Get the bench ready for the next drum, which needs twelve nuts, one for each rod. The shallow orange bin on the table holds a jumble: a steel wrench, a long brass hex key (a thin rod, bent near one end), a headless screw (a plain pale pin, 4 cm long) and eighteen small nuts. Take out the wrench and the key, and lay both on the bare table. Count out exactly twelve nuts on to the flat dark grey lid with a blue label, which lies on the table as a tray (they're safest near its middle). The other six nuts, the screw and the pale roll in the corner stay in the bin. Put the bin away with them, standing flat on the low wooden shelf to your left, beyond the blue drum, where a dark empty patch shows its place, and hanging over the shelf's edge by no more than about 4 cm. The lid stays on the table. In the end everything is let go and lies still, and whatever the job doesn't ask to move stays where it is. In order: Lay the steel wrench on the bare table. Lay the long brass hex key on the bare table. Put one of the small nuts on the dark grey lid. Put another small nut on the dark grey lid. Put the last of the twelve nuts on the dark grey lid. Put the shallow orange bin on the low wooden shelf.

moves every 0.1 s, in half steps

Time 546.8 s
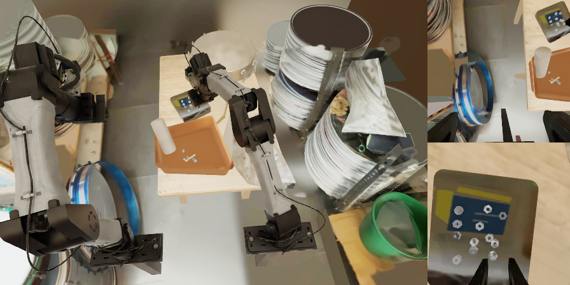C557 R481699428475590536583500555023 L416635360498589546600499507093

hold
R498496502
R498496502
R498496502
R498496502
R498496502
R498496502
R498496502
R498496502
R498496502
R498496502
R498496502
R498496502
R498496502
R498496502
R498496502
R500496502
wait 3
R503470496 L525514491498514512495
R505444493 L548530484495526522495
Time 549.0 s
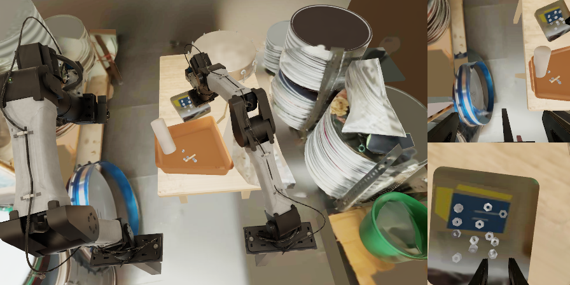C557 R482699427476591534583501556023 L418636360498589546600500503090

R525406481502494500500 L581548470493544537489
R542372473506488501500 L590556463494554550491
R570354461510478503500 L592562458492558559487
R588340457515470506500 L586564461494556564491
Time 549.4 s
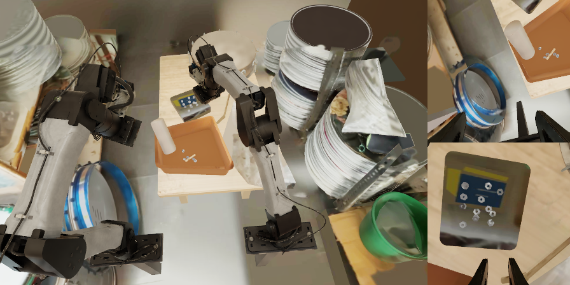C557 R489687422475592529579502561023 L438646353495590543593520468074

R601358439511464506500 L581564466496554564488
R602390427506460503500 L577560470500552563492
R584422430502460500500 L578558474502552563488
R564438440502464500500 L584562477502552563491
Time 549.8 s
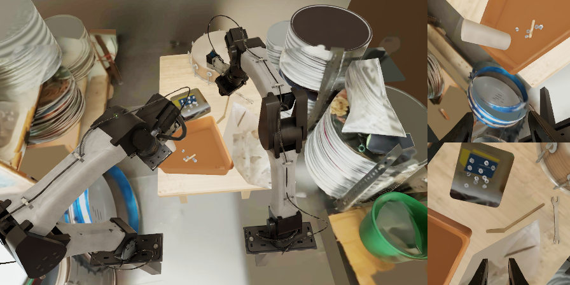C557 R507670414470592526570502572023 L456657346484589543564543436058

R542450453504470501500 L585566481502552561487
R530456459506476503500 L585564483502552559491
R520460468506482503500 L573568493503554557488
R516464470506486503500 L566576503503556557492
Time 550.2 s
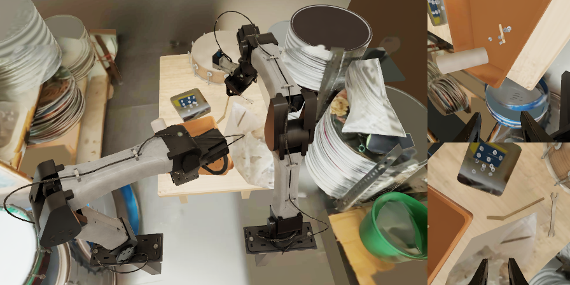C557 R512667410468592523561502579023 L472669342473584548527554420043

R509470477506492503500 L542580516502546547500
R507472481506496503500 L527582526503536537500
R505476480 L507564527502524529500
R505478480 L497550524501520524500
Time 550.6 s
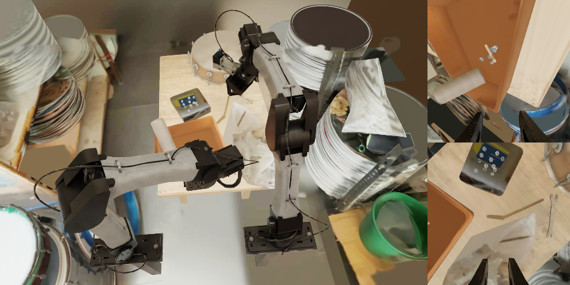C557 R512666410467592523559501581023 L479682345471580553505556417041

R505480480 L491532519501514520500
R505480480 L488524515502510516500
R505480480 L486516512502506514500
R505478480 L485510510502502512500
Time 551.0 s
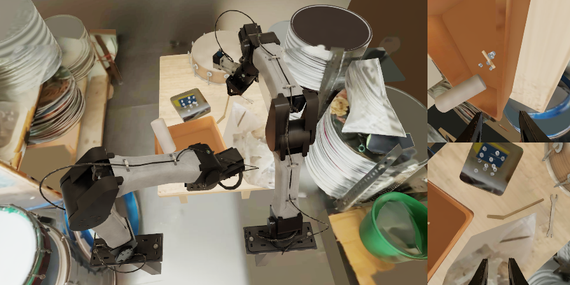C557 R512666409467592523559501581023 L479685346471579554498556417041

R505478480 L487508508503502510500
R504480486 L487506506503500508500
R504488488 L487506506501500508500
R504492488 L487506506501500508500
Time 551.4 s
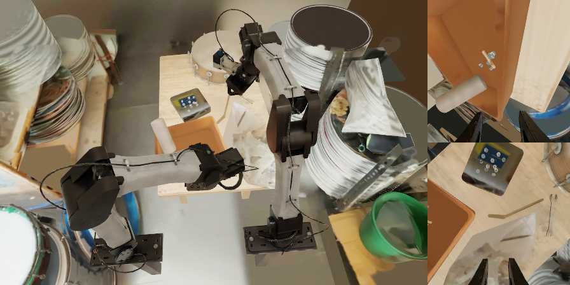C557 R512664409467591523559501581023 L479685346470579554497556417041

R504490488 L487506506501500508500
R506490489 L487506506503500508500
R504490488 L489506507503500508500
R503490490 L487506506503500508500
R503490490 L489506507501500506500
R503490490 L489506507501500506500
R503488490 L489506507501500506500
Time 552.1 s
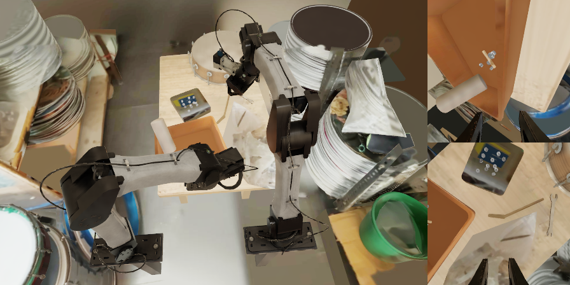C557 R512665408467591523559501581023 L479685346470579554497556417041

R503488490 L489506505501500506500
R503488490 L489506505503500506500
R503488490 L489506505503498506500
R503488490 L489506505501498506500
R503490490 L489506505501500506500
R503494492 L489506505503500506500
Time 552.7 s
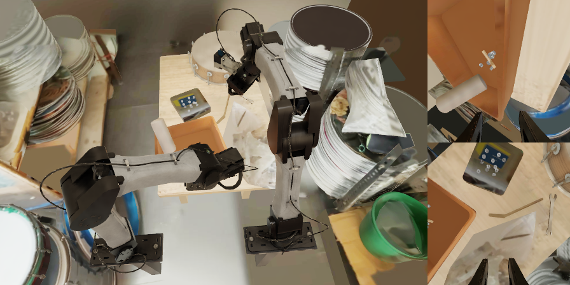C557 R513663408466591524559501581023 L479685346470579554497556417041

R501500496 L489506505503500506500
L489506505501500506500
L489504505501500506500
L489504505503500506500
L489504505503498506500
L489506505503498506500
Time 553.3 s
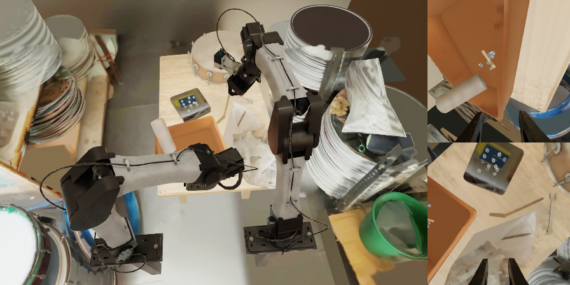C557 R513663407466591524559501581023 L479685346470579554497556417041

L489506505503500506500
L489504505501500506500
L489504505501500506500
L484514514503500506500
L479524521503500506500
L473532525501500508500
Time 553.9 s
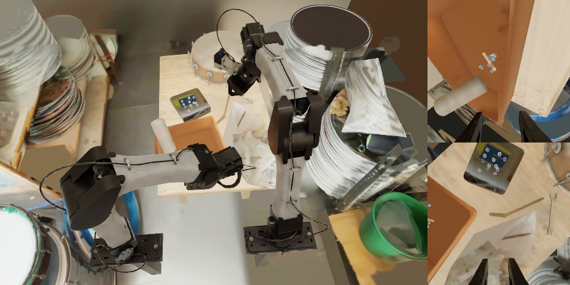C557 R513663407466591524559501581023 L479687348471579555498557418041

L471532524501500510500
L473532523501500510500
L473532521498502512500
L473532519498502512500
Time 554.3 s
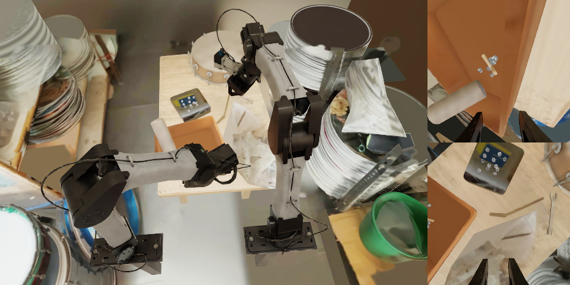C557 R513663407466591524559501581023 L476691352471578555499557418041

L473532519499502510500
L476526511499502510500
L481518506499502510500
L486512502499502510460
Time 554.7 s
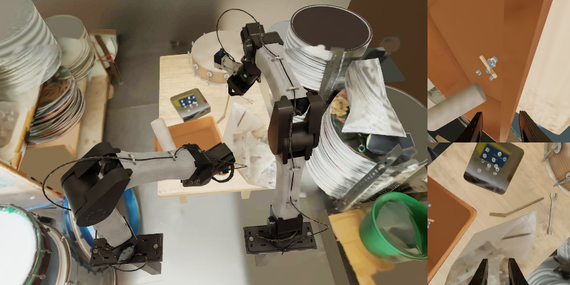C557 R513663407466591524559501581023 L475694353471578555497557418029

L488510502499500508460
L485510504501500508484
L487506504501498506490
L485506504501498506490
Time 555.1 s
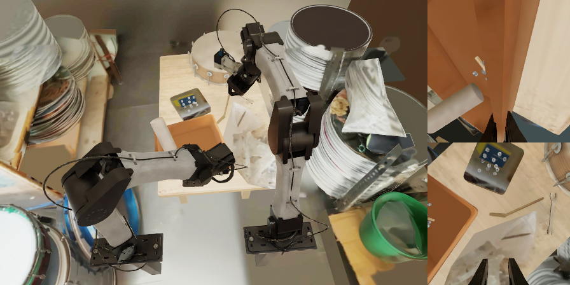C557 R513663407466591524559501581023 L475694353471579554496556417011

L485506504501498506490
L487506504501498506490
L485506504501498506490
L487506504501498506490
L485506504501498506490
L487506504501498506490
L485506504501498506490
L485506504501498506490
L487506504501498506490
L487506504501498506490
L485506504501498506490
L485506504501498506490
L485506504501498506490
L487506504501498506490
L487506504501498506490
L487506504501498506490
L487506504501498506490
L487506504501498506490
L487506504501498506490
L488506502501498506490
L488506502501498506490
L490506503501500506490
L490506503501500506490
L488482498501500506490
L487458494501498506490
L478438497503494504490
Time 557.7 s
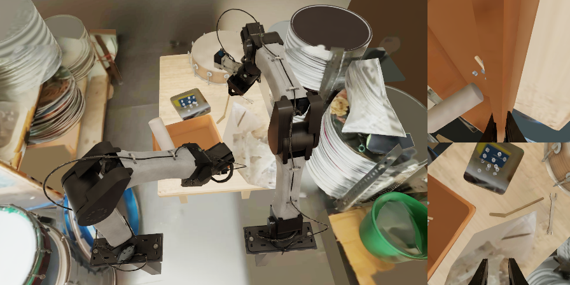C557 R513663407466591524559501581023 L473694352467579552496554416011

L471420502506490501490
L452428516511472495490
L436436528517454490490
L421448534520442486490
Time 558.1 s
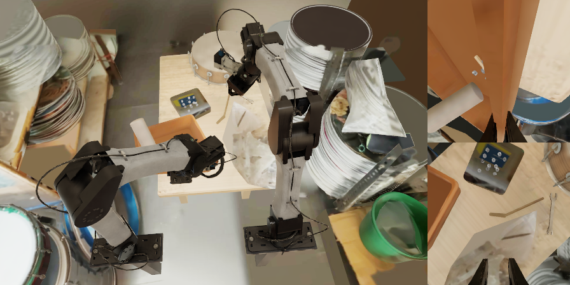C557 R513663407466591524559501581023 L460690352454579542506549413011

L413454533522438487490
L411458535524436489490
L410460537523436491490
L412464541523438493490
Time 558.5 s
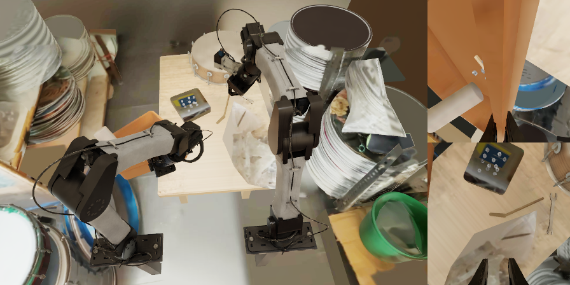C557 R513663407466591524559501581023 L442689355443578525536551422011

L414472543523438495490
L412482543518440498490
L410486543516440500490
L410486543514440502490
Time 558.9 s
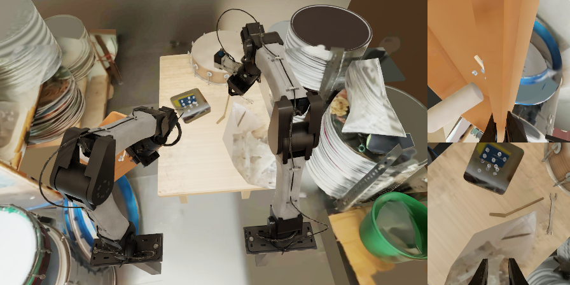C557 R513663407466591524559501581023 L425690359438578505561552441011

L410484543516440504490
L406486542516444504490
L400486539516446504490
L391486534513456506490
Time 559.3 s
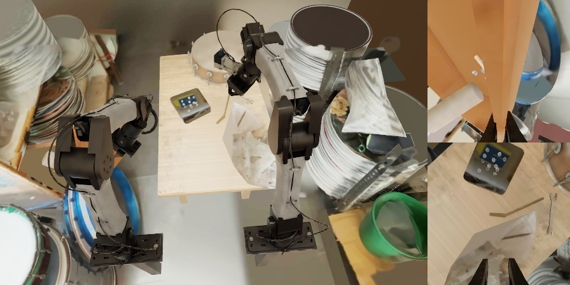C557 R513663407466591524559501581023 L408692363439578485577553464011

L385488529513464506490
L382488525511470508490
L380486527509474507490
L376488526507482509490
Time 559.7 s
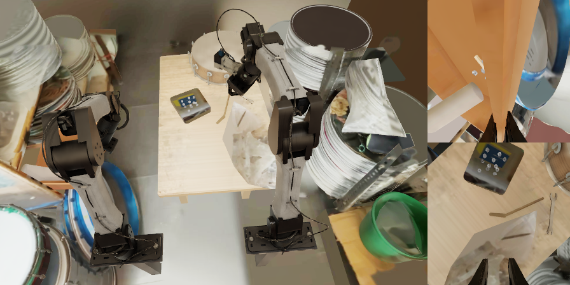C557 R513663407466591524559501581023 L389696363444579473583553482011

L374488524507490509490
L371486517505500509490
L369484513503506510490
L371488511501510510490
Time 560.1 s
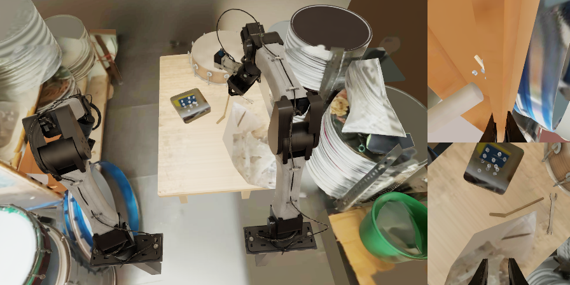C557 R513663407466591524559501581023 L368700363447580472584553489011

L374494510499510510490
L404516512497514510490
L432532513499514510490
L456540512497516510490
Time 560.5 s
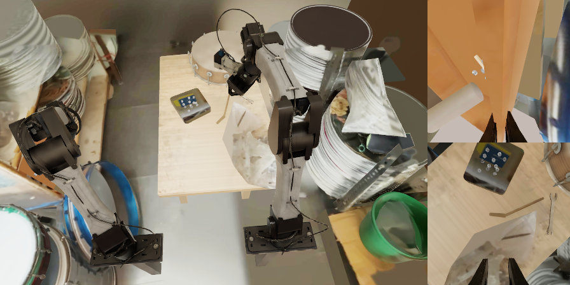C557 R513663407466591524559501581023 L353708363444579476583555488011

L469546502495514505490
L468536496493512505490
L462520495495508505490
L460508501497506506490
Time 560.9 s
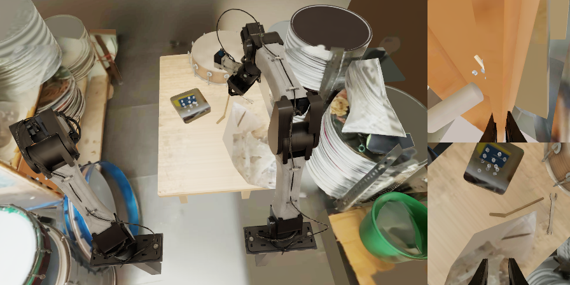C557 R513663407466591524559501581023 L349717362444579476583554483011

L461504507499506506490
L471502508499506506490
L477508507497504504490
L485506506
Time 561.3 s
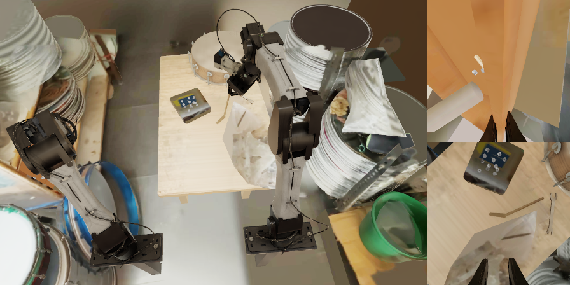C557 R513663407466591524559501581023 L345718362442578478581555481011

L487506506
L489506505
L491506505
L491506505
L491506505
L491506505
L491506505
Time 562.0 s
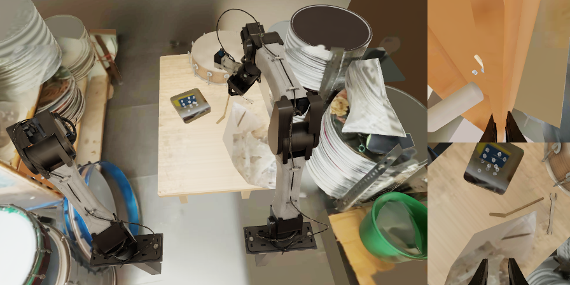C557 R513663407466591524559501581023 L345718362442578478581555481011

L491506505500500502514
L491506505500500502512
L493506505500500502510
L497504506
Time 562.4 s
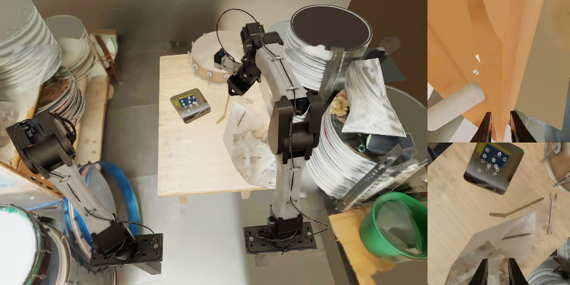C557 R513663407466591524559501581023 L344718362441578478581556481022

L497504506
L497504506
L497504506498502500516
L497504506498502500516
L497504506498502500508
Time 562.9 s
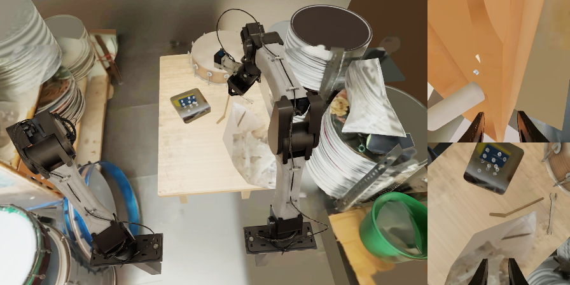C557 R513663407466591524559501581023 L344718362441578478581556481037

L497504506
L497504506
L499504504
L515486506
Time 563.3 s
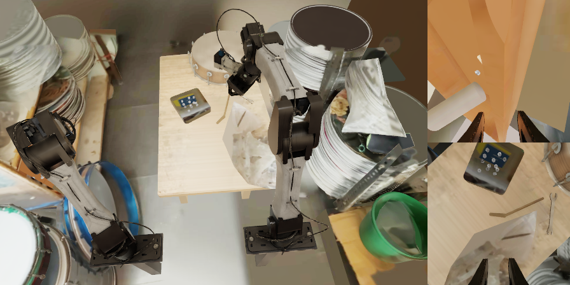C557 R513663407466591524559501581023 L343718363440577478580557481037

L531468510
L544450518
L551428529508500503500
L567400543515500508500
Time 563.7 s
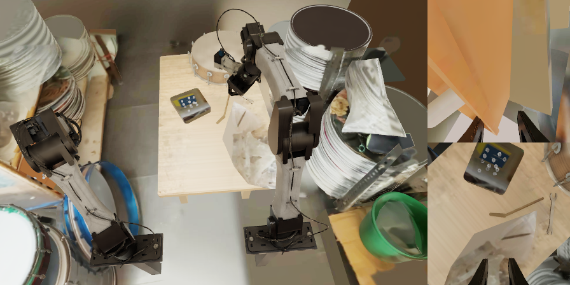C557 R513663407466591524559501581023 L350717360444578471583550475038

L586374550521498511500
L600362551524498513500
L607362546526494514500
L594380539527492512500
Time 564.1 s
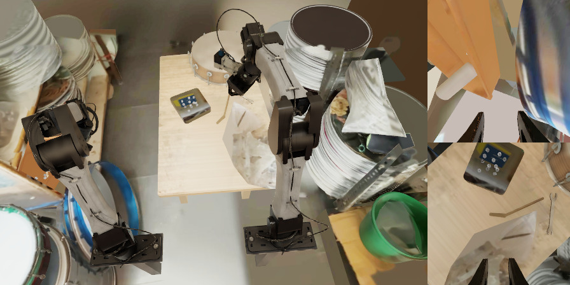C557 R513663407466591524559501581023 L367703363443577471582550472038

L578396536529492512500
L556414532527492512500
L543424526525492509500
L531434524525494509500
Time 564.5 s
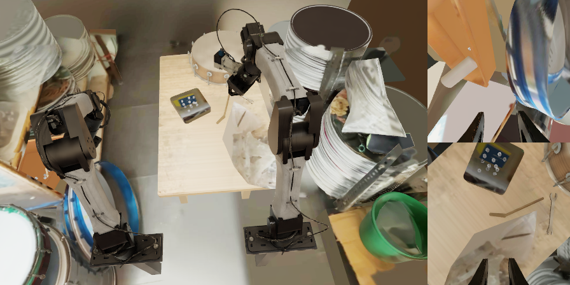C557 R513663407466591524559501581023 L376696365442577472582552474038

L525438521523494507500
L518444518521496507500
L514448518521498507500
L512452518519498507500
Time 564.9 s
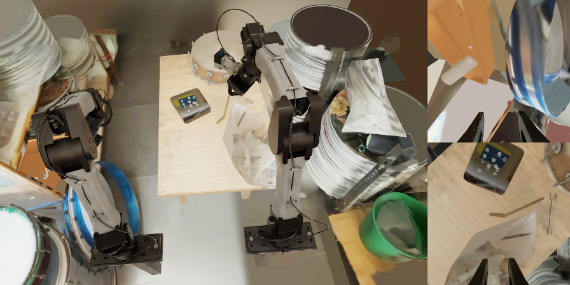C557 R513663407466591524559501581023 L377694366442576472581553476038

L510452515519498507500
L510452517520500505500
L510454515520500505500
L510454515518500504500
L510454513518500504500
L510456515518500504500
L510454515518500504500
L510454515518500504500
L510456515518500504500
L510456515518500504500
L510456515518500504500
L510456515518500504500
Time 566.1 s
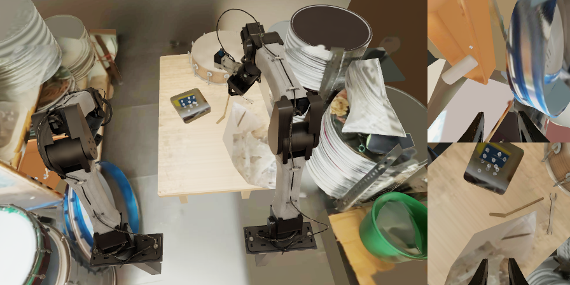C557 R513663407466591524559501581023 L378694366442576472581554477038

L510456515518500504500
L508460513516500504500
L507472511512500504500
L503488504
